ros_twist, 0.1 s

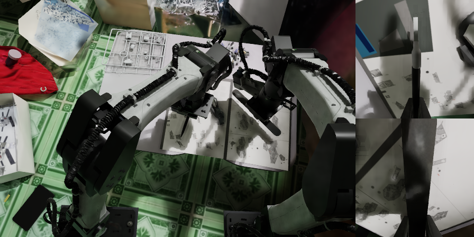R 303 -215 49, -6 -2 -100, 68 -73 -3, 20. L 298 -17 47, -4 3 -100, -30 -95 -2, 7. Camera 57 -1 716, 32 2 -95, 3 -100 -1

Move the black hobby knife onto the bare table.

right_twist: {linear: {x: 0.000, y: 0.000, z: 0.000}, angular: {x: 0.00, y: 0.00, z: 0.00}}
right_gripper: {position: 0.000}
left_twist: {linear: {x: 0.002, y: -0.001, z: -0.006}, angular: {x: 0.04, y: 0.01, z: 0.00}}
left_gripper: {position: 0.000}
